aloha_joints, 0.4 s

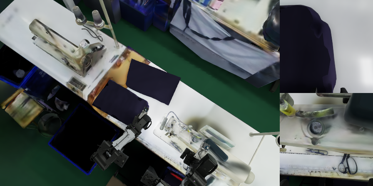R joints -12 77 97 -84 -7 -12, 276 -215 301, 44 3 -90, 4 -100 -2, 95. L joints -13 84 36 -10 -10 -19, 323 136 34, 53 6 -84, 15 -99 2, 28. Camera 172 77 1389, 21 13 -97, 55 -84 0
[-0.229, 1.471, 0.621, -0.179, -0.177, -0.340, 0.30, -0.202, 1.351, 1.692, -1.468, -0.117, -0.208, 1.00]

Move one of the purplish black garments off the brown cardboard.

[-0.227, 1.501, 0.597, -0.115, -0.174, -0.339, 0.30, -0.202, 1.351, 1.692, -1.468, -0.117, -0.208, 1.00]
